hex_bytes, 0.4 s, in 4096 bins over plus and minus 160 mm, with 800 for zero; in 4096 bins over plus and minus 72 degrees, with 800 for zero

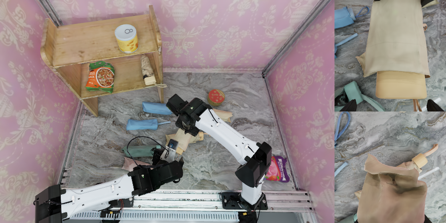R 101 742 274, 10 98 16, 86 0 -52, 49. L 25 756 149, 37 70 61, 89 -7 -45, 80. Camera 894, 0 90 43, 100 0 0

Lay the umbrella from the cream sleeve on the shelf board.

800800800800800800B897F37FC80B7FC8037FB209
